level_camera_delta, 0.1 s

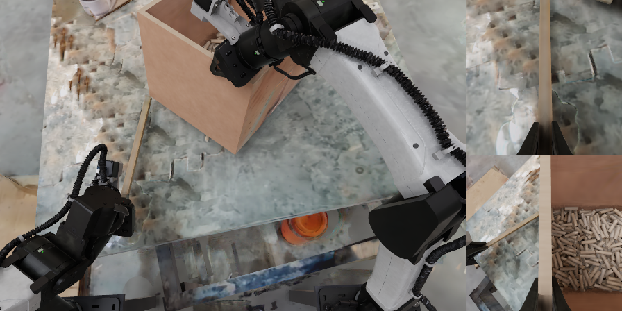R -16 473 357, -58 78 25, 58 18 79, 10. L -219 682 174, 6 76 65, 99 1 -11, 13. Camera 741, 2 93 37, 100 -2 0

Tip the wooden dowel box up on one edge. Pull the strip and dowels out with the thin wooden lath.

R511466525495504513490 L512490497503483499487
